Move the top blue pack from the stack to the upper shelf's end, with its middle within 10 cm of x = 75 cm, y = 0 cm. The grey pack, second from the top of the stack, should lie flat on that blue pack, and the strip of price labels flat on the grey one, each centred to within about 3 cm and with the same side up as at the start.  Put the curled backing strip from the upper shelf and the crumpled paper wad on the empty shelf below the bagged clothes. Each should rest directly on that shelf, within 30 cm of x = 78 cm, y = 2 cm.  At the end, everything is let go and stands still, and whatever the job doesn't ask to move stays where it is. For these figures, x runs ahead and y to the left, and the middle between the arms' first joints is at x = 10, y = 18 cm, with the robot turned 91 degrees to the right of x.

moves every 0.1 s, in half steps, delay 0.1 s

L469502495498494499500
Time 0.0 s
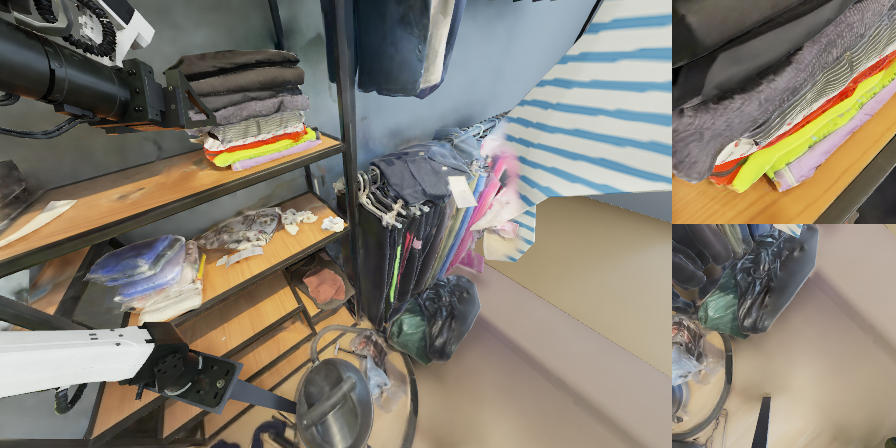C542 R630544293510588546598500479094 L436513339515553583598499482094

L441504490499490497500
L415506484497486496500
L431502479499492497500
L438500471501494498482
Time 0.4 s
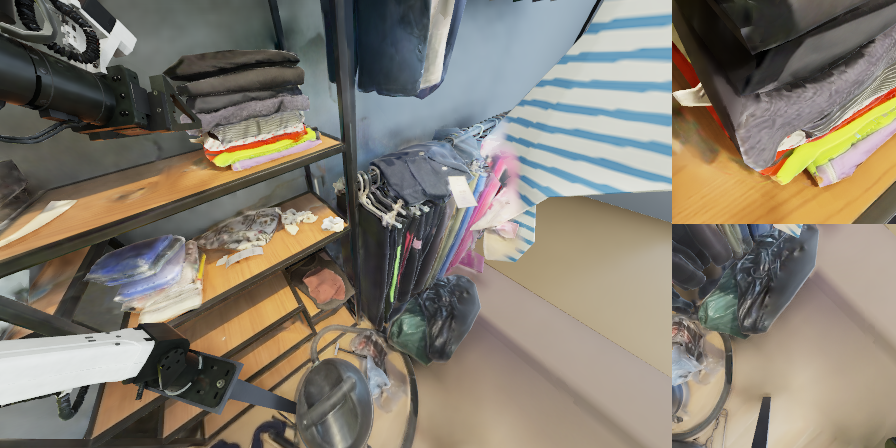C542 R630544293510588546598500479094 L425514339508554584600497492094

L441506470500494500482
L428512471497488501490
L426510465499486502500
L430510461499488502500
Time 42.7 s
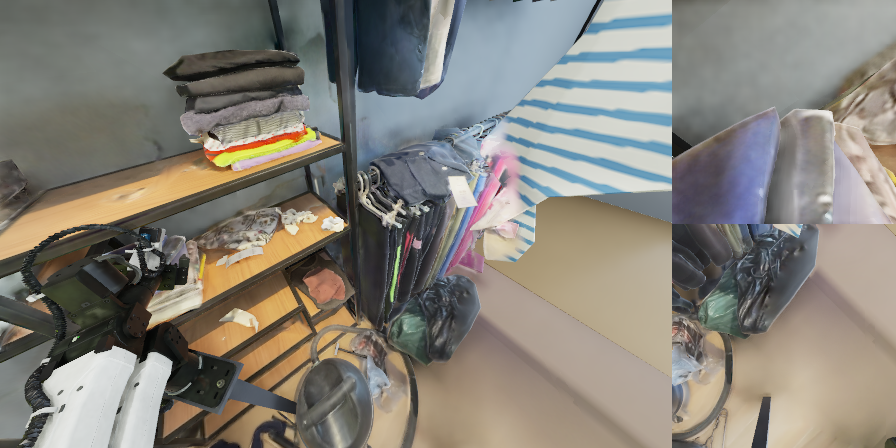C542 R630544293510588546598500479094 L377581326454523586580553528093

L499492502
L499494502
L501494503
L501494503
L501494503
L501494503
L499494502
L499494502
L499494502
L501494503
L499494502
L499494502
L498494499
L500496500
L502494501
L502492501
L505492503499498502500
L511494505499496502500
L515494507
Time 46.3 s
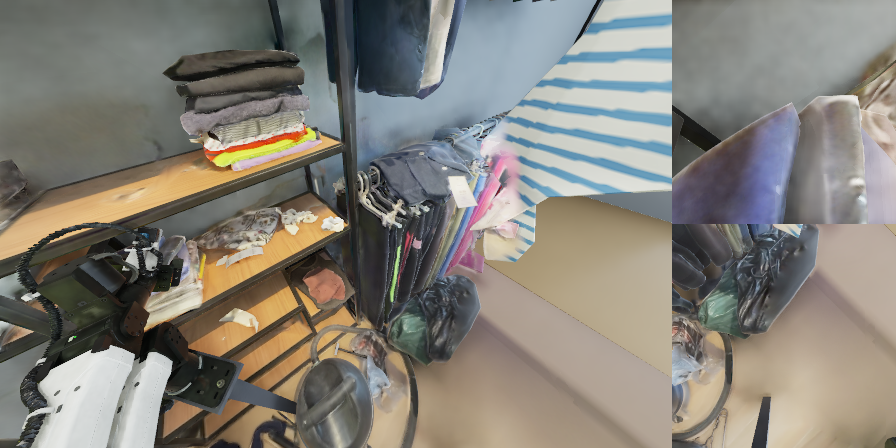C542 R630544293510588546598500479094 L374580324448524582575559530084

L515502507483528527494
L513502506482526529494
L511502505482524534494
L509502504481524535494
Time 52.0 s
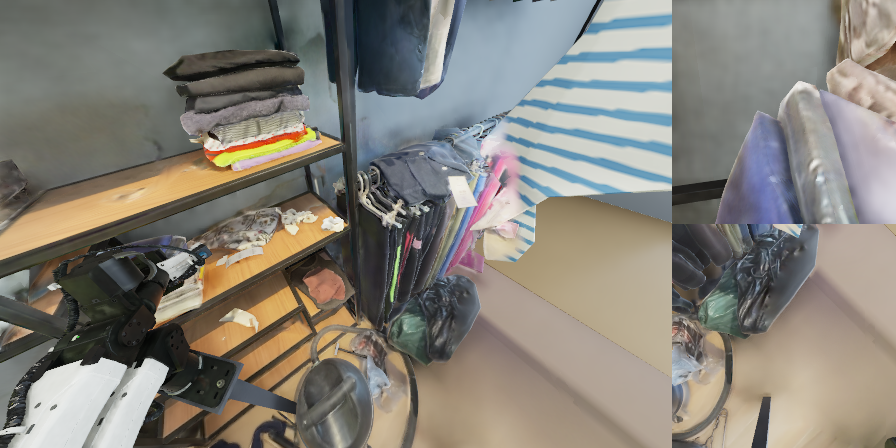C542 R630544293510588546598500479094 L380583326448525582517597480041

L491500500499496506500
L493500501
L493500501
L495500502
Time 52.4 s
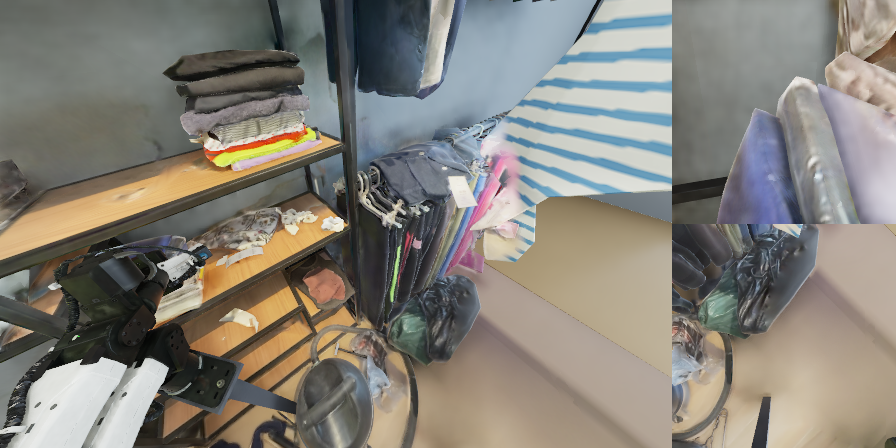C542 R630544293510588546598500479094 L380583326447526581515597479041

L496500503
hold
hold
hold
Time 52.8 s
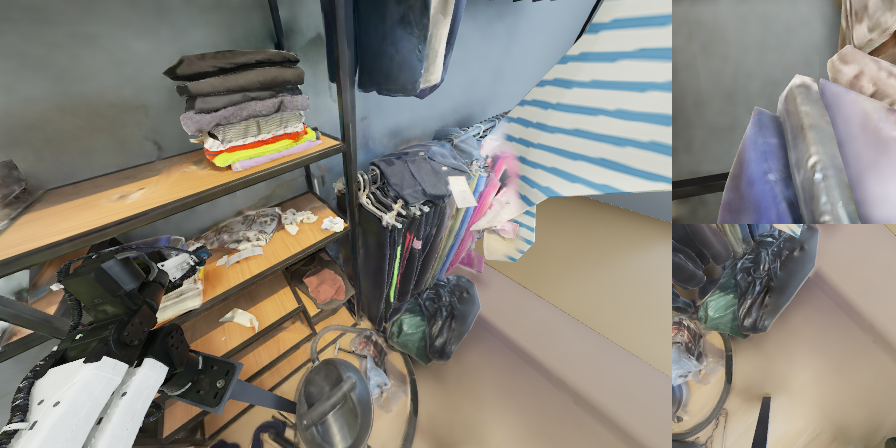C542 R630544293510588546598500479094 L379583326445525580514597480041

hold
hold
L501494503503500495510
L499490502504500491510
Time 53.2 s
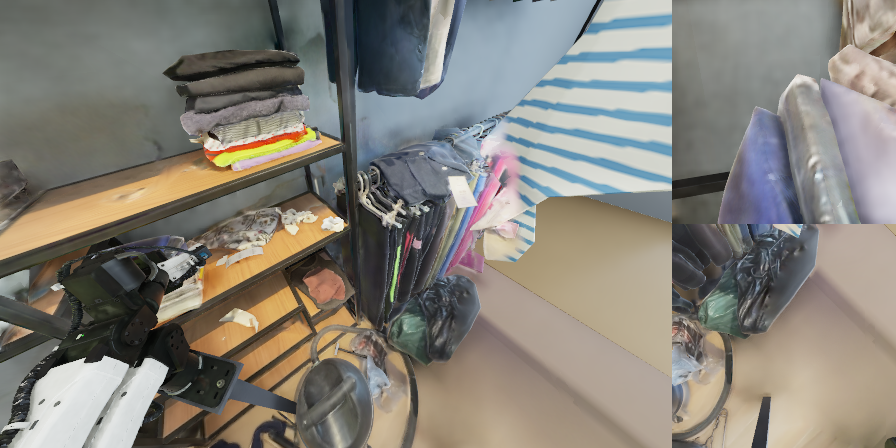C542 R630544293510588546598500479094 L379583326445525580514597480043

L496486503512498479512
L495476502521498470506
L493474501527496462507
L497472501529498456505
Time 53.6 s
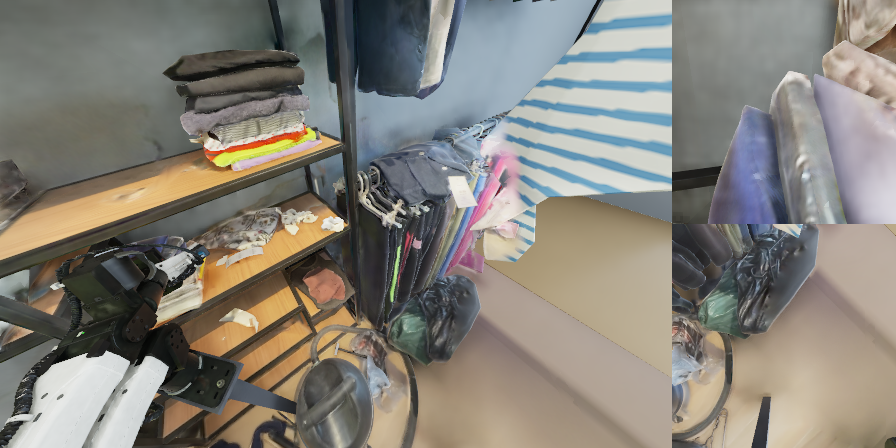C542 R630544293510588546598500479094 L377584325444527579521596482057

L501474503530500454505
L503478504531502453500
L505480504532504451500
L506484505530504450500
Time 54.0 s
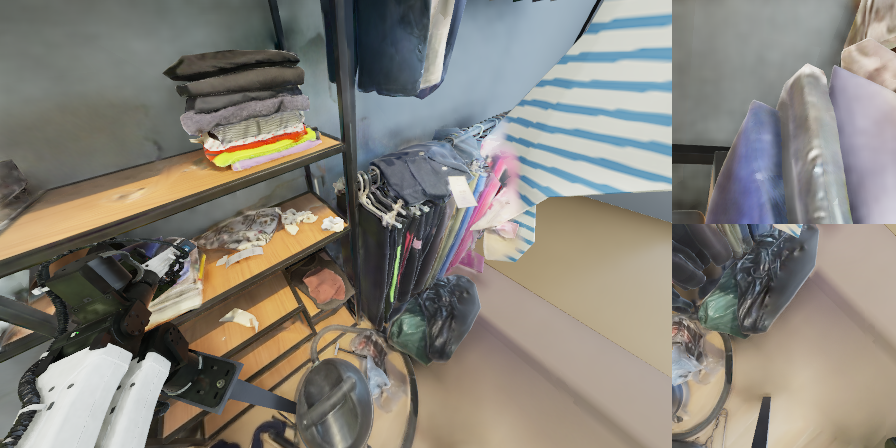C542 R630544293510588546598500479094 L374583324445527579539592495063

L511486505529506452500
L513490506528506454500
L515492507523506460496
L517496506518506466500
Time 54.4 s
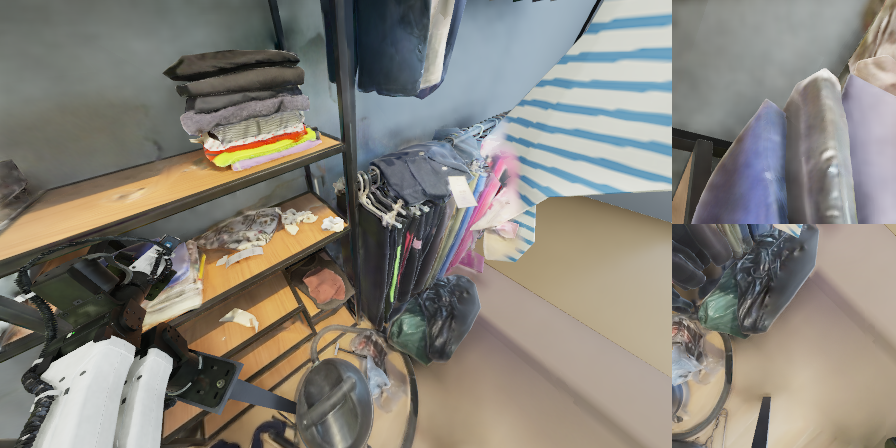C542 R630544293510588546598500479094 L372582323448527581553585506063

L517496506512506475500
L515498505509506480500
L515498505505506485500
L514498504504506486500
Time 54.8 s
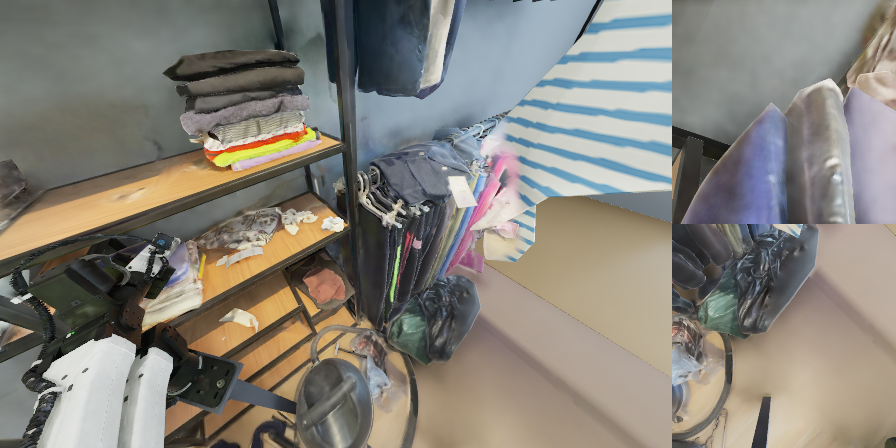C542 R630544293510588546598500479094 L372582324450526582560579511060

L514498504503506488500
L512498503502506490500
L512498503502506492500
L508500502500504496500
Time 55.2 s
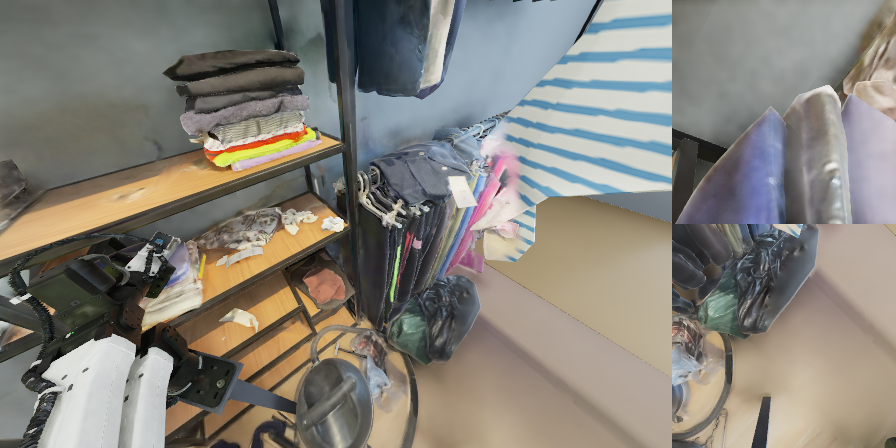C542 R630544293510588546598500479094 L373581324451526583563577512060

L506500501
hold
hold
hold
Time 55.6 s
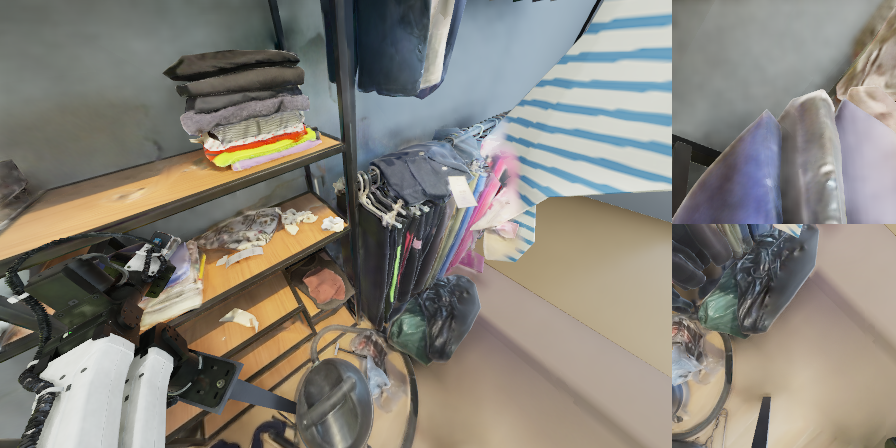C542 R630544293510588546598500479094 L374581324453527584565575512060

hold
L498500499495502511500
L496502500489504519500
L496502500484506530495
L496504500483506536495
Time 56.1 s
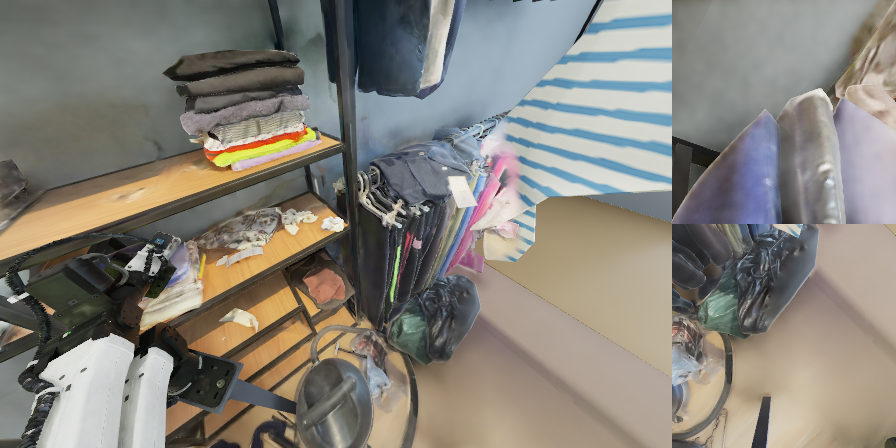C542 R630544293510588546598500479094 L374582324454528584563577509059

L497504501481506540494
L499506502480504544494
L498506499481502546494
L495506496481498546500
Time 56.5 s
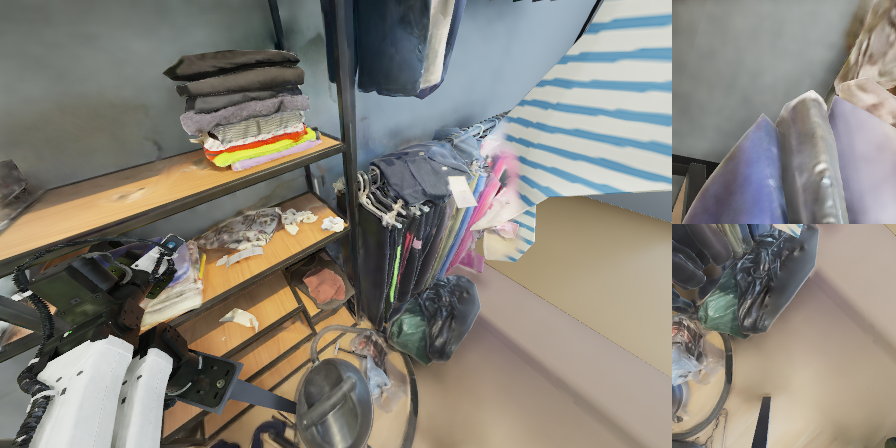C542 R630544293510588546598500479094 L376582325455528585551586499050

L492508494481496546495
L489508495478494547500
L489508495477494549495
L487506494478494552500
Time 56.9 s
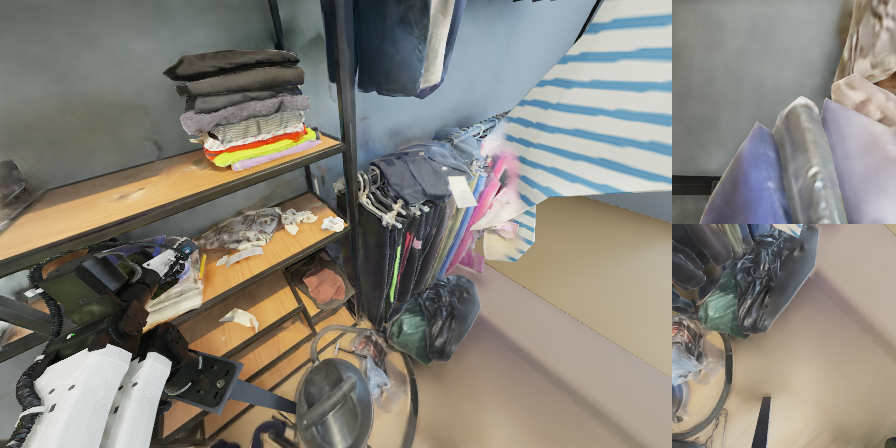C542 R630544293510588546598500479094 L378582326454527584534593489045

L484504492484492539500
L480504491491490529500
L477500492497488521500
L480486495503490517500
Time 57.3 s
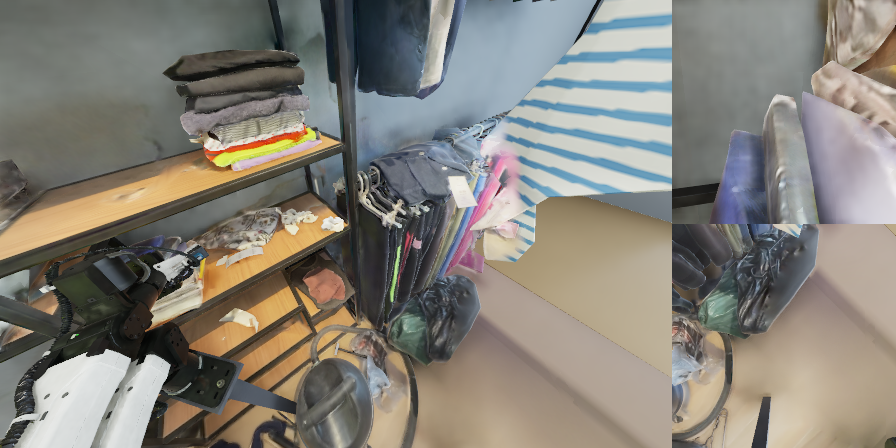C542 R630544293510588546598500479094 L379585326452529583523595479042

L481482498506490516500
L483482499507490514500
L485482500509492513500
L487480500510494511500
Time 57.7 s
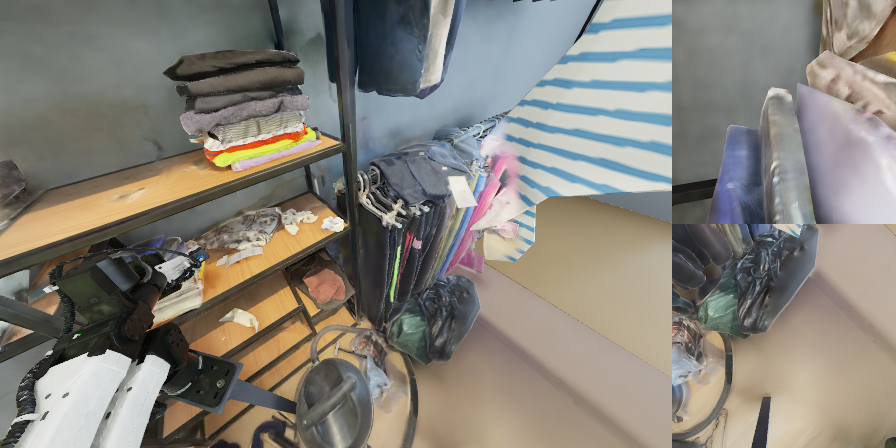C542 R630544293510588546598500479094 L378586325449530581519595477042

L489480499509494509500
L495480502506498505500
L498482504507500503500
L500484504506502501500
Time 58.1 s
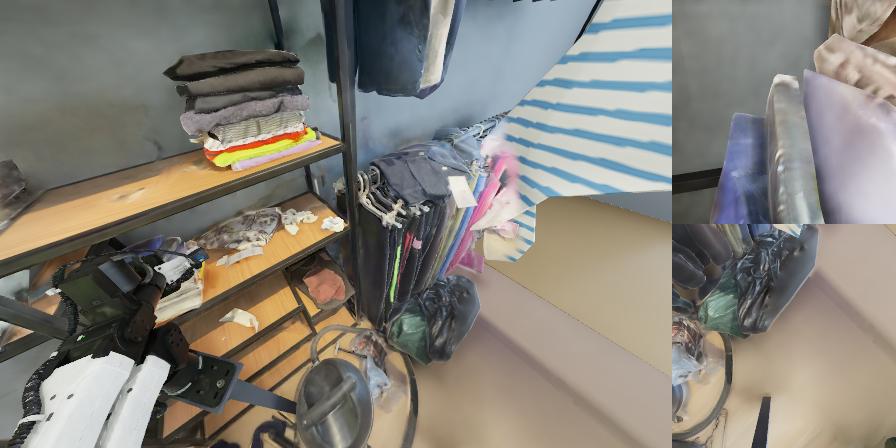C542 R630544293510588546598500479094 L377585325446527580517596479042

L502486505506502501500
L503490504
L503494504
L504496502
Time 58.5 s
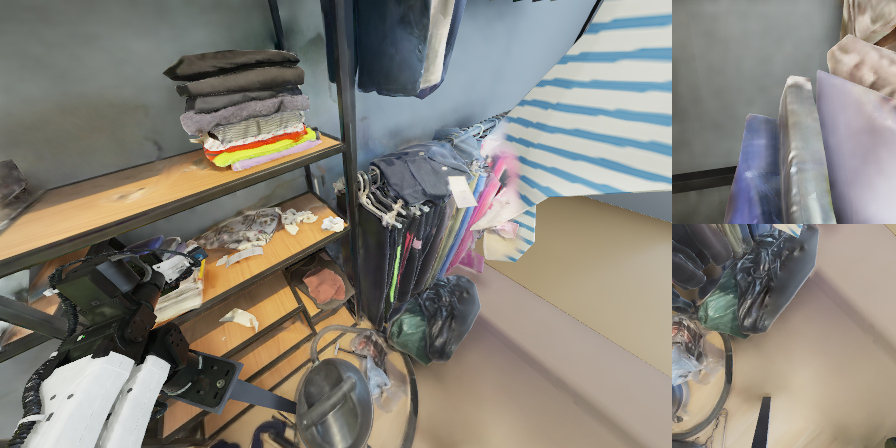C542 R630544293510588546598500479094 L377583325445524580516597481042

L504498502
hold
hold
hold
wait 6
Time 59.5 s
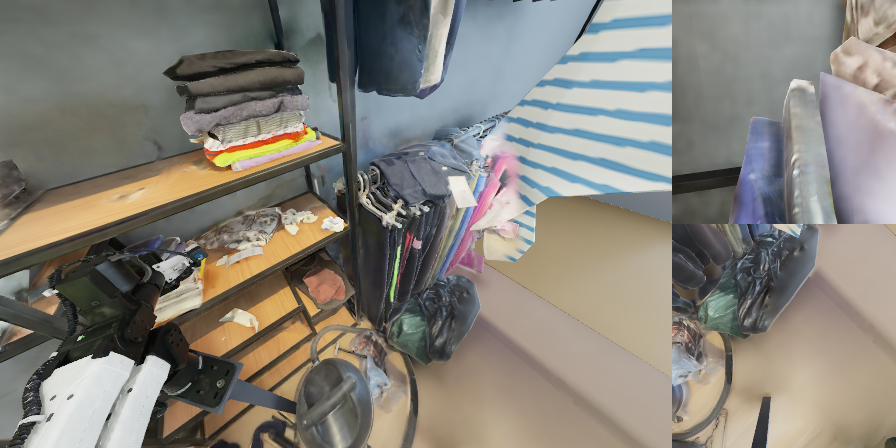C542 R630544293510588546598500479094 L377583325446524581515597482042

hold
hold
hold
hold
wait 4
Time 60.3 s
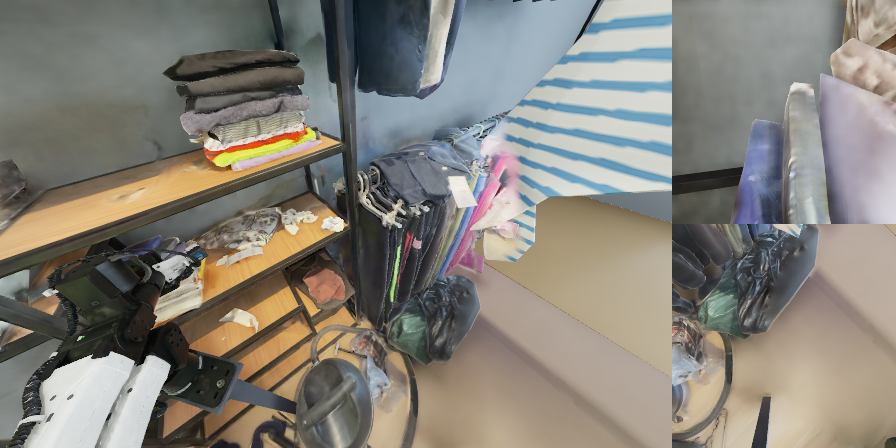C542 R630544293510588546598500479094 L377583325446524581516597482042

hold
hold
hold
hold
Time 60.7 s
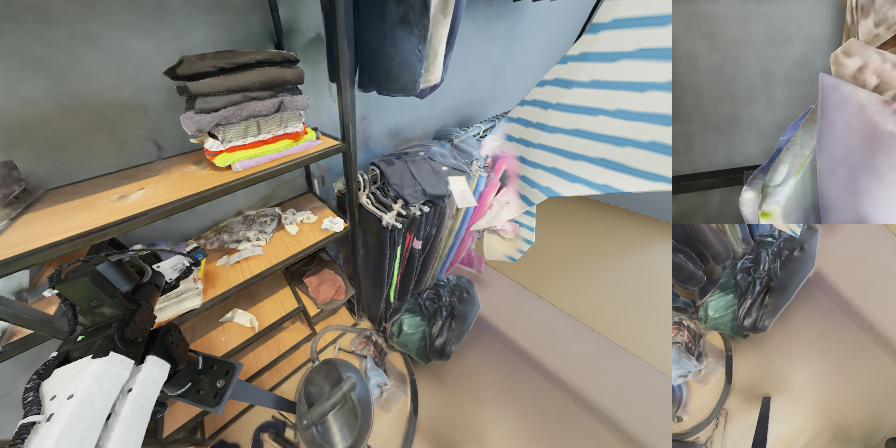C542 R630544293510588546598500479094 L377583325446524581516597482042

hold
hold
hold
L490486498509496486500
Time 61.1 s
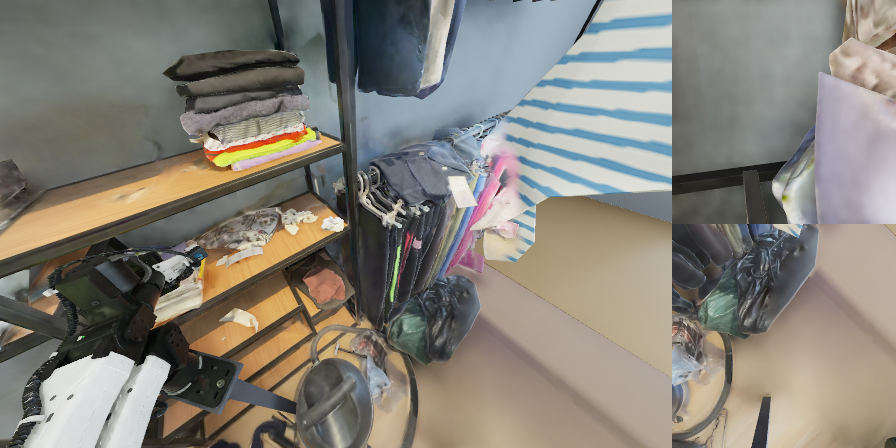C542 R630544293510588546598500479094 L377583325446524581516597482042

L480472495518492475500
L473466492528488464500
L474466494530490459500
L479478497534492456500
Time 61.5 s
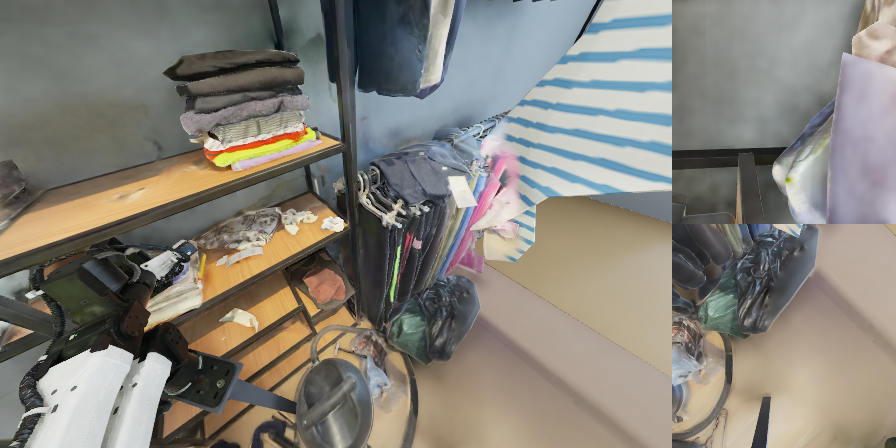C542 R630544293510588546598500479094 L373581324443524579525596489042

L480484500536494455500
L480488500538494456500
L478488501540494457500
L480494500540494457500
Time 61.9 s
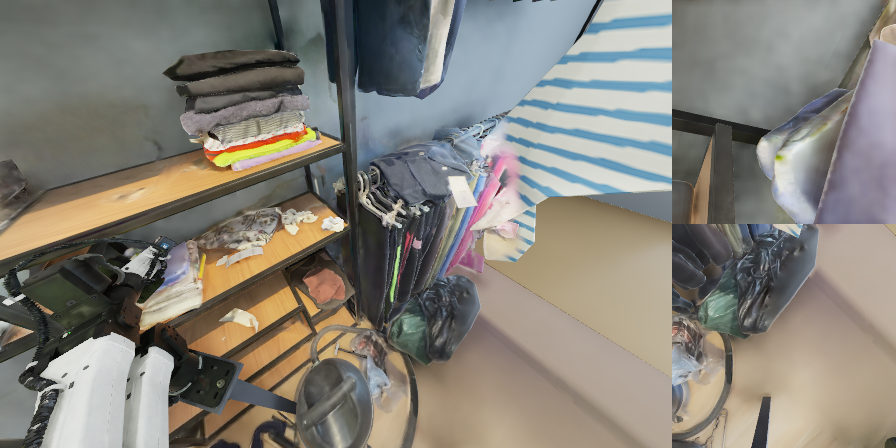C542 R630544293510588546598500479094 L368581321442526577549587507042

L482498500540496457500
L486506498540496457500
L487516494538496456500
L497524492535498452500
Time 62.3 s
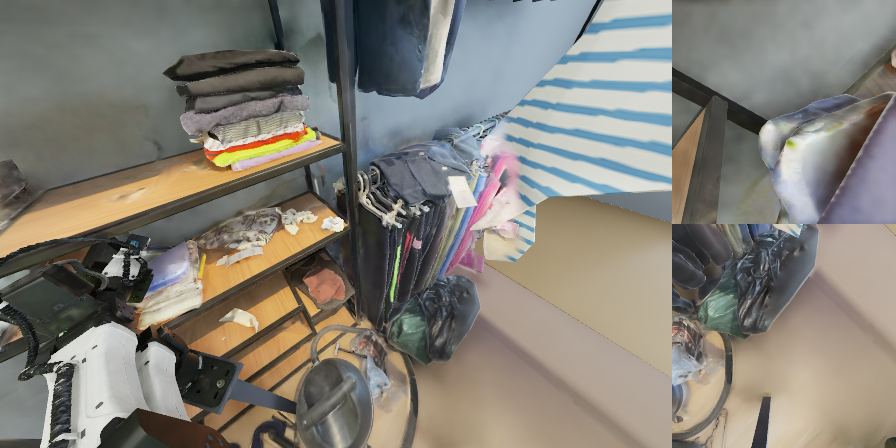C542 R630544293510588546598500479094 L363580318442524578565571526042

L504528491534498452500
L511526494533498449500
L516530494529498447500
L520532494524498447500
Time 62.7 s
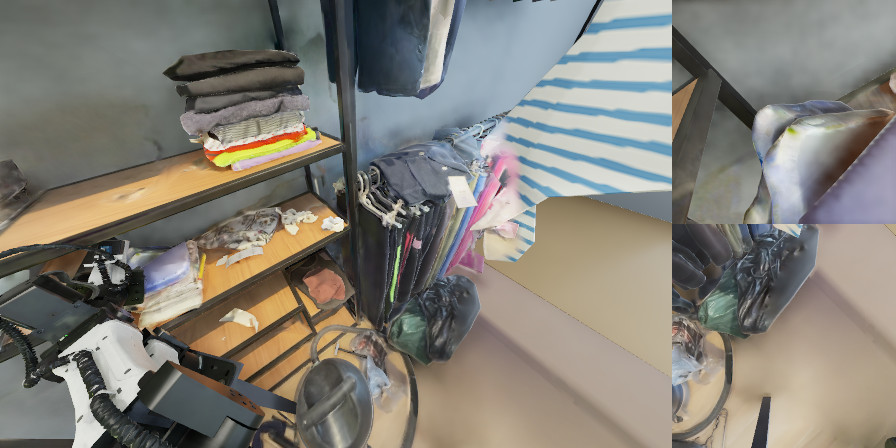C542 R630544293510588546598500479094 L362581316444523580577550540042

L521538492521498446500
L522538495516498452500
L522536495513498453500
L522532495512496455500
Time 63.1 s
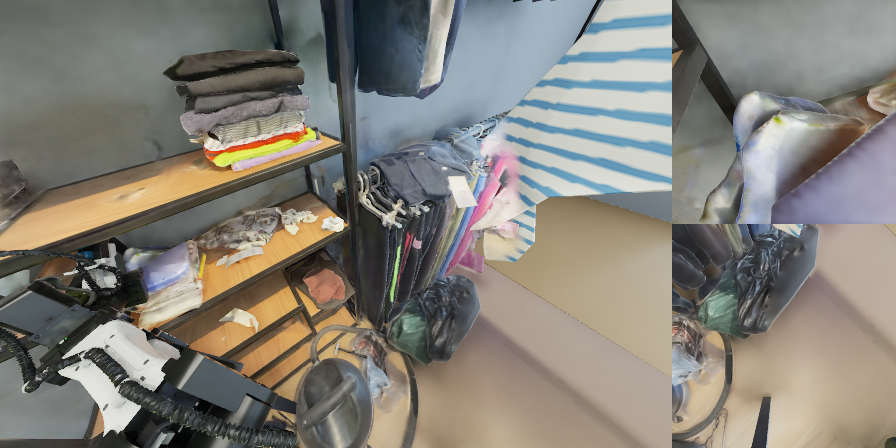C542 R630544293510588546598500479094 L364582315447525581584531546042

L519528493511494457500
L513520495508496468500
L510512498505498480500
L505506498502500490500
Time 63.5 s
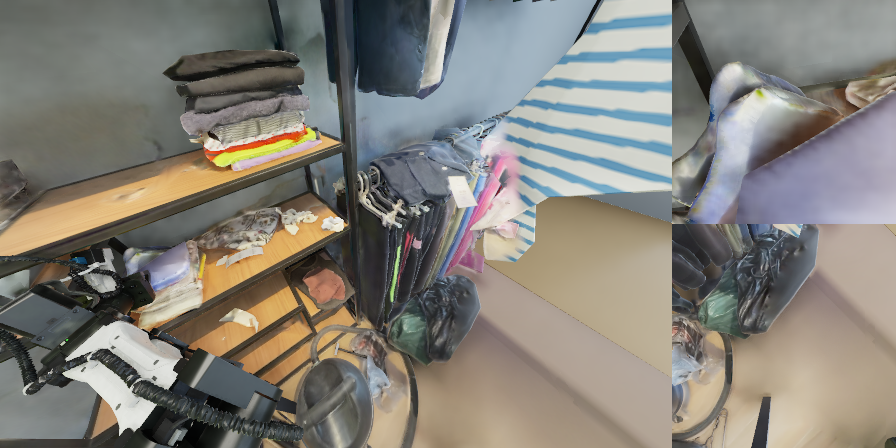C542 R630544293510588546598500479094 L366586314450530581587511549042

L503502499
hold
hold
hold
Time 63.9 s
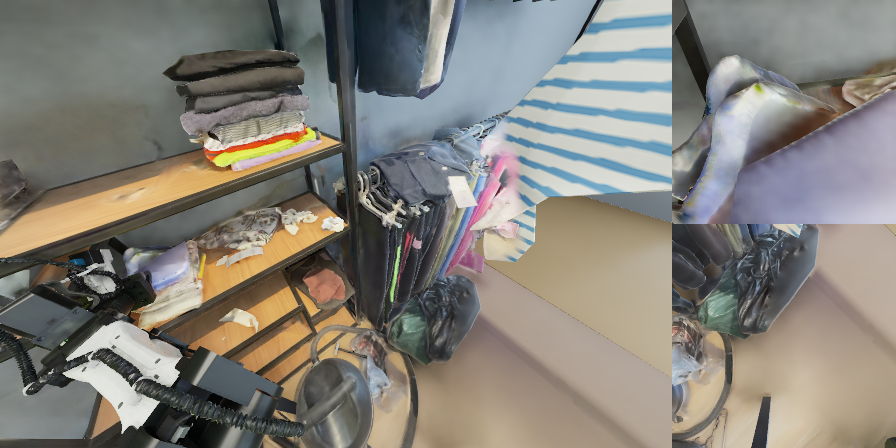C542 R630544293510588546598500479094 L366587314451531581587508549042

hold
hold
hold
L486500511501496498513
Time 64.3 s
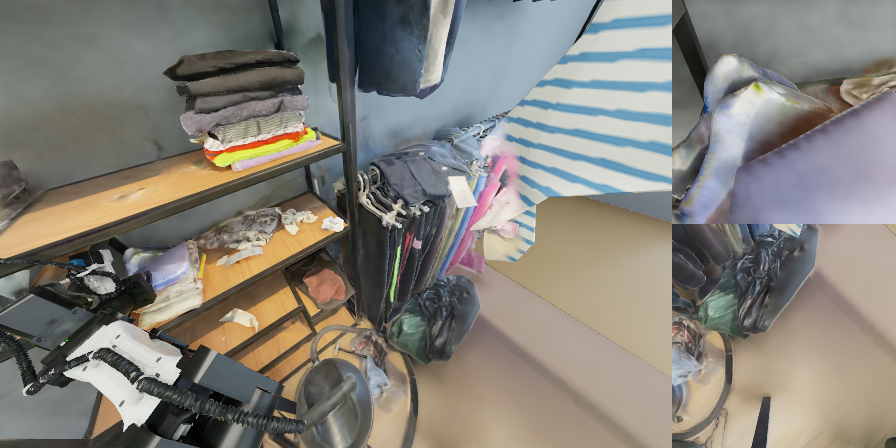C542 R630544293510588546598500479094 L367587314451531582587507549042

L469500523503492499513
L455498530506486501507
L444488531508480506500
L438484524510476511500
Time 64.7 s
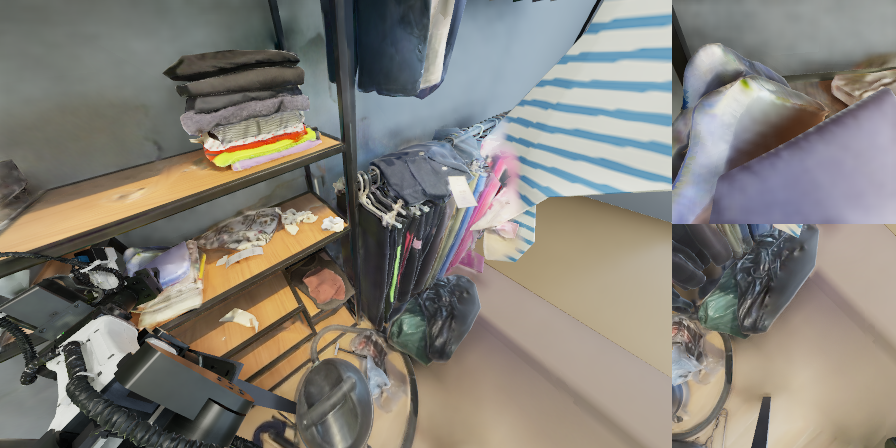C542 R630544293510588546598500479094 L365589318455535582588501548054

L441482519510476511500
L448482513512476512500
L462482506509480513500
L469482505507484512500
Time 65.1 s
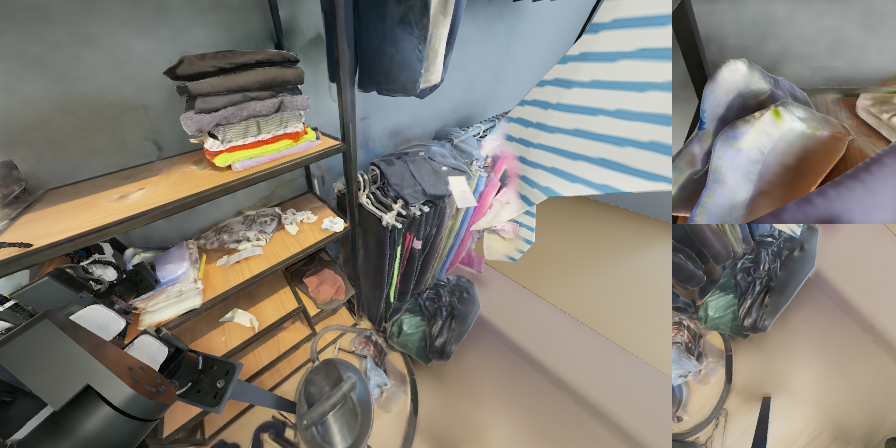C542 R630544293510588546598500479094 L359590322450534580584498554054

L471484504507486512500
L472488507507488510500
L474488508507488510500
L476486509507488510500
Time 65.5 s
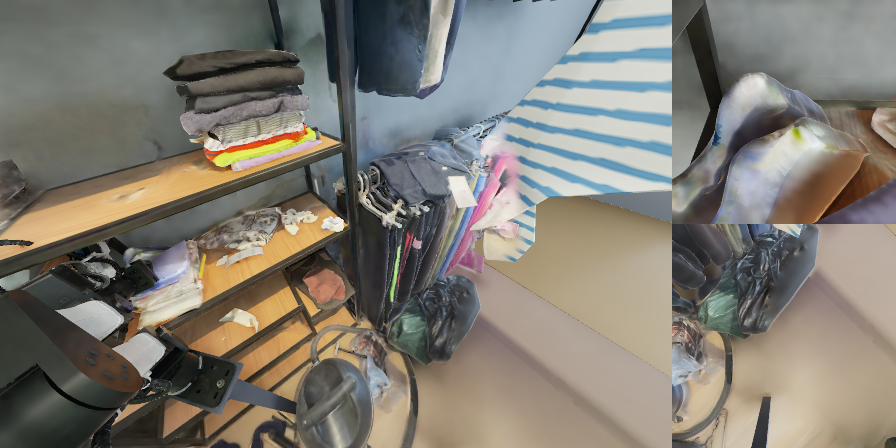C542 R630544293510588546598500479094 L356589323447532578582498557054

L476486509505488509500
L480486504505488509500
L484484501505490509500
L488488497503490508500
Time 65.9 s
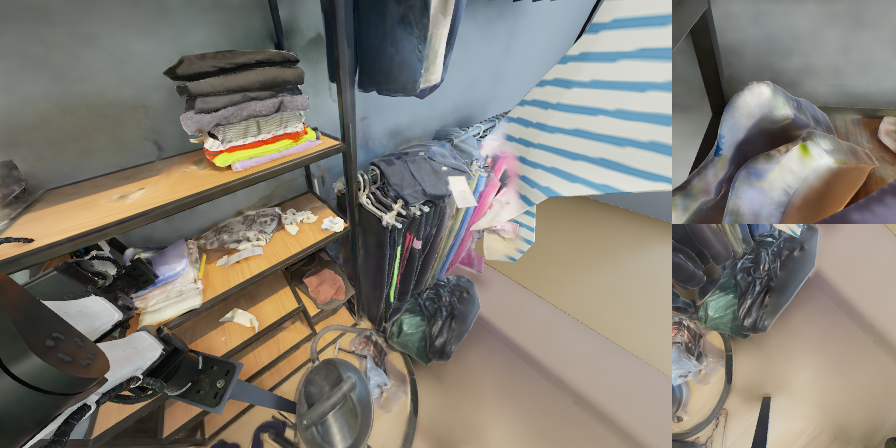C542 R630544293510588546598500479094 L354590324445532578581496559054

L490490498503492508500
L490490498500492509500
L490490498500494509500
L493492497501494507500
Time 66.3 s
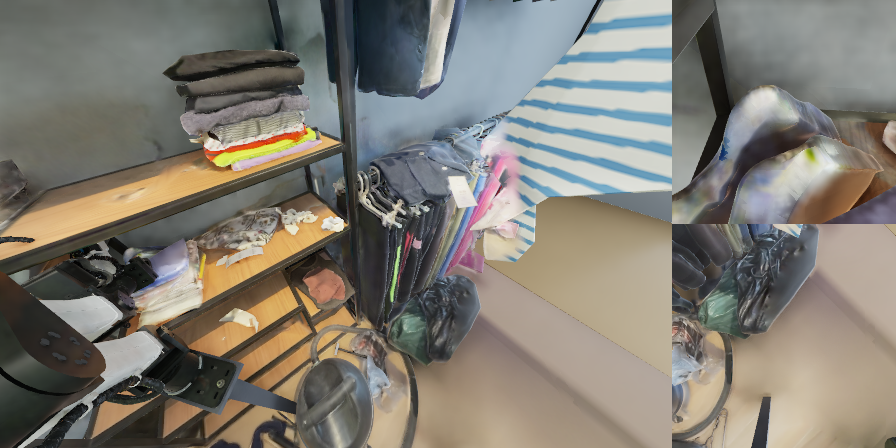C542 R630544293510588546598500479094 L353589324444531577580497560054

L495494497502496505500
hold
hold
L504506500
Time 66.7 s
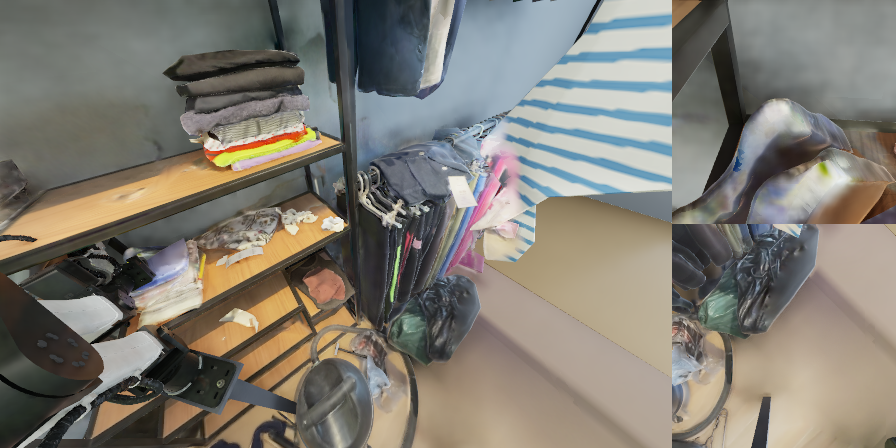C542 R630544293510588546598500479094 L352588324441528575578499562054

L507508499
L507510499
L505510498
L505508498
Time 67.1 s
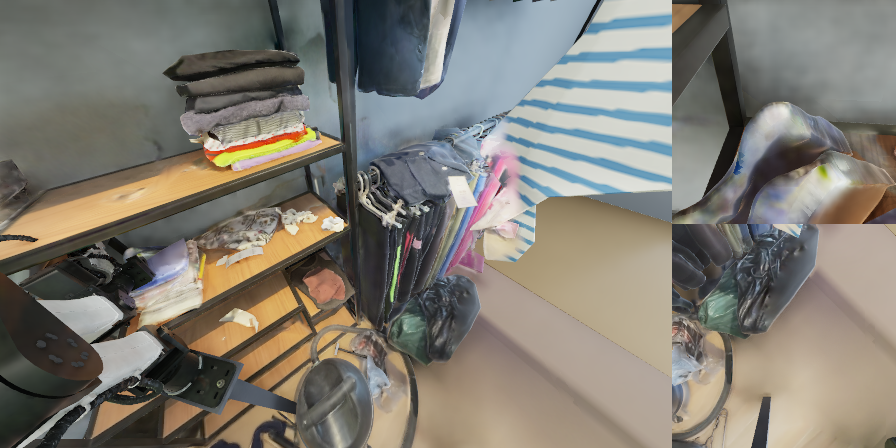C542 R630544293510588546598500479094 L352588324441528575578499562054

L503504499
hold
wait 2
L498502504498500499509
L496504509498500499509
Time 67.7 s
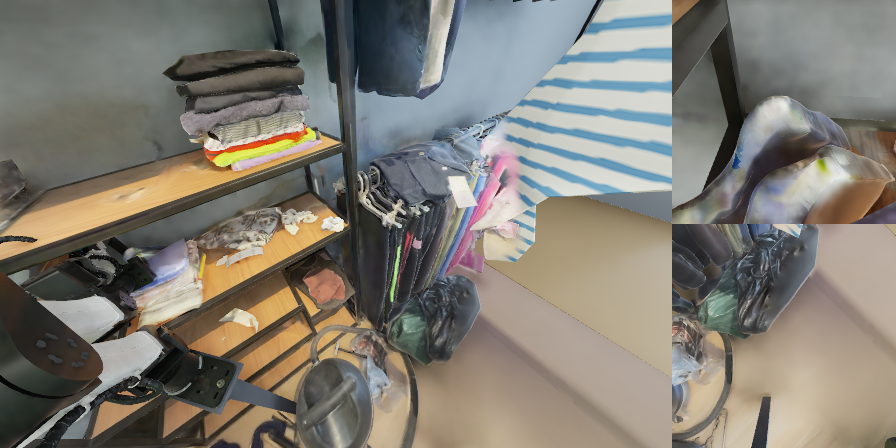C542 R630544293510588546598500479094 L352588324441529575578499562054

L491504514498498499505
L489502519
L485498517
L483498518
